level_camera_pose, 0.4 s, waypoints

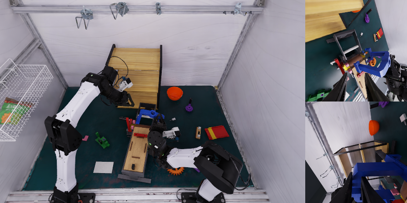R 33 666 475, 14 0 99, -25 97 3, 19. L -121 649 544, 62 78 9, 71 -51 -48, 39. Camera 873, 0 75 66, 100 0 0
R508666369514500599475597503019 L470662386562578509571449452039

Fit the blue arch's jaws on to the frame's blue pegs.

R507669369514501599476597502000 L470662386562578509572449453040
